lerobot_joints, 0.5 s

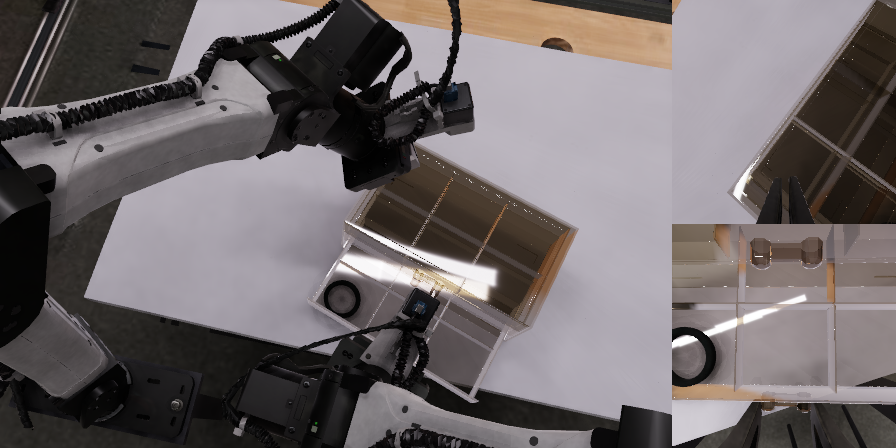R joints 84 81 32 -47 29 106, 99 -80 28, 48 -15 -86, -34 -94 -3, 36. L joints -35 99 67 -26 22 32, 313 -63 119, 19 -59 -79, -95 -30 -1, 6. Camera 14 -40 709, 33 7 -94, 20 -98 0
{"right_j1.pos": 84.0, "right_j2.pos": 80.9, "right_j3.pos": 32.0, "right_j4.pos": -47.4, "right_j5.pos": 29.4, "right_j6.pos": 105.9, "right_grip.pos": 38, "left_j1.pos": -35.0, "left_j2.pos": 99.2, "left_j3.pos": 67.4, "left_j4.pos": -26.0, "left_j5.pos": 21.8, "left_j6.pos": 31.6, "left_grip.pos": 6}

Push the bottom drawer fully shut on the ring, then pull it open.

{"right_j1.pos": 91.0, "right_j2.pos": 84.8, "right_j3.pos": 35.7, "right_j4.pos": -51.2, "right_j5.pos": 24.5, "right_j6.pos": 113.6, "right_grip.pos": 35, "left_j1.pos": -34.6, "left_j2.pos": 99.2, "left_j3.pos": 67.3, "left_j4.pos": -28.8, "left_j5.pos": 21.0, "left_j6.pos": 31.9, "left_grip.pos": 7}
